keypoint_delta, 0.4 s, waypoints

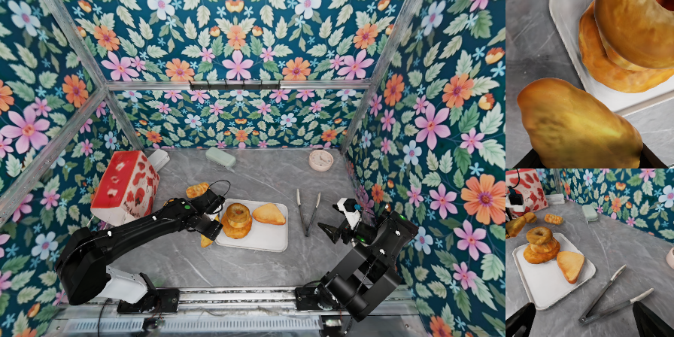R 260 670 335, -68 35 65, 70 1 72, 92. L -165 784 344, 11 96 25, 86 4 -51, 71. Camera 884, 0 77 63, 100 0 0

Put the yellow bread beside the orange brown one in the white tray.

R500500500497500497503500503 L578494458489499443567503502
